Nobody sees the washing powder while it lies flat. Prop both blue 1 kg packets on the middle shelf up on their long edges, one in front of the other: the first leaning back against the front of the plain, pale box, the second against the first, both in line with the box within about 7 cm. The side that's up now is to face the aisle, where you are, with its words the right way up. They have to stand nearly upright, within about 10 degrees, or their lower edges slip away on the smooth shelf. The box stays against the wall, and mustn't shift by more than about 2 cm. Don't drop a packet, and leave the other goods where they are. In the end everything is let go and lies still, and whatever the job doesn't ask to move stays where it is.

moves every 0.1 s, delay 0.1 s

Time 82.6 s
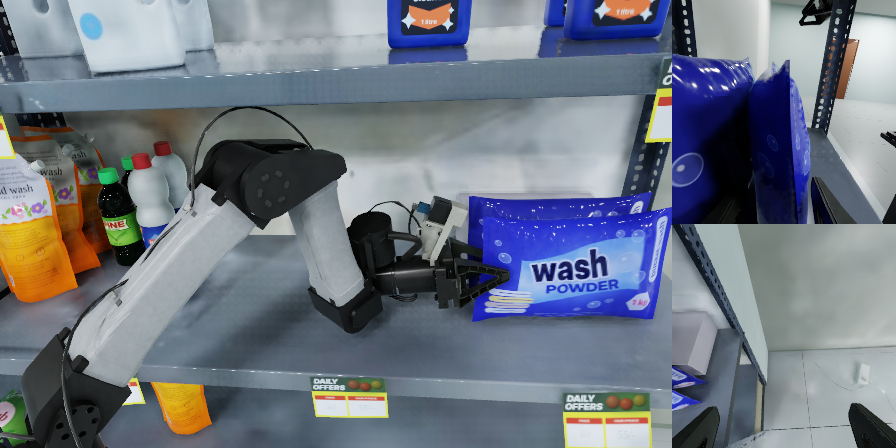C526 R663531362512554584599502485092 L555587387599490488487490401045

L500507499498497502500
L500506499498497502500
L500505500
L500503501
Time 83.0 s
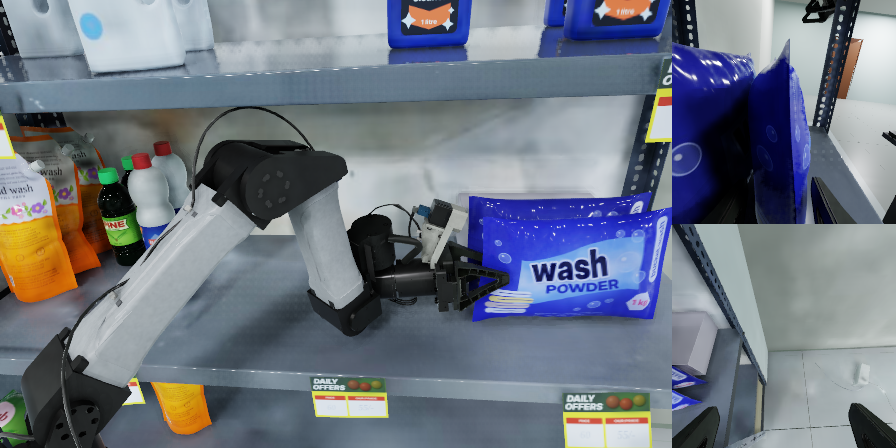C526 R663531362512554584599502485092 L555588386599491489488488401045

hold
hold
hold
hold
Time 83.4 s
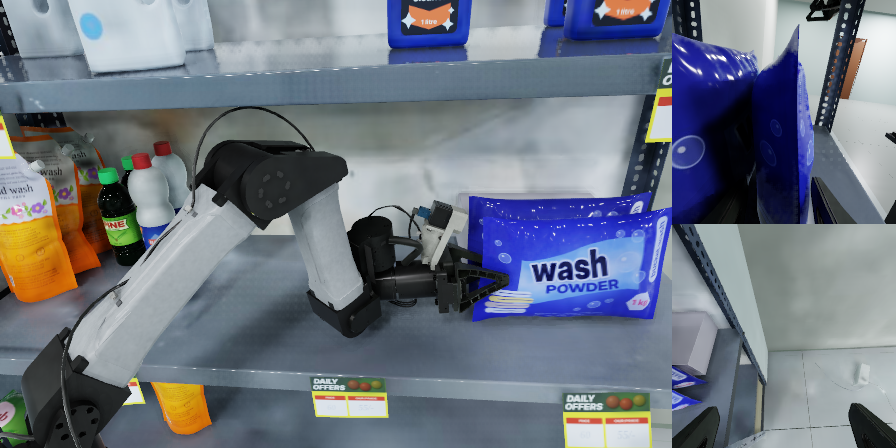C526 R663531362512554584599502485092 L555589387599492491490487401045

hold
L497499499501500500507
L494499498500498500507
L492498499
L494494501501497499500
L497491502502498498500
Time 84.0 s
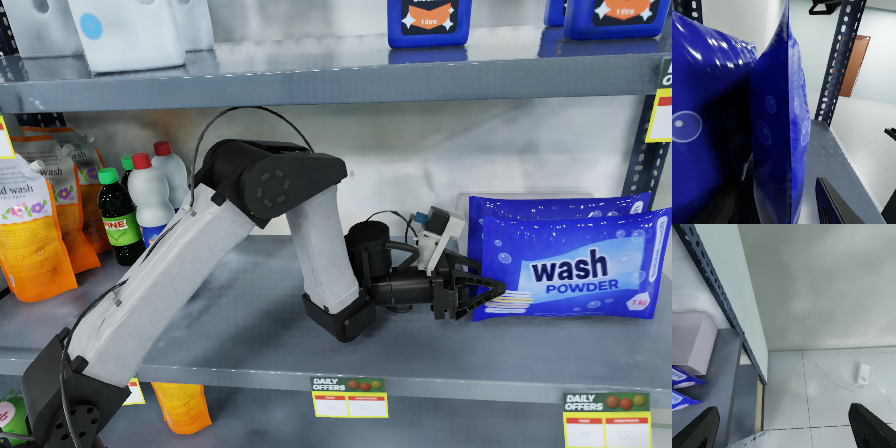C526 R663531362512554584599502485092 L553591385600494492492485401052

L499491502502499498500
L499492502502499498500
L499493502
L499493502
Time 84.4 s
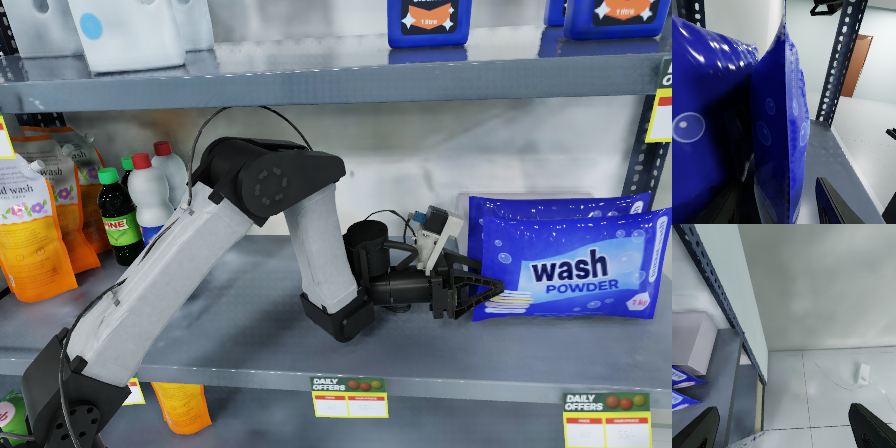C526 R663531362512554584599502485092 L553591386600494493493486401052

L500493502
L500495501
L500498501
hold
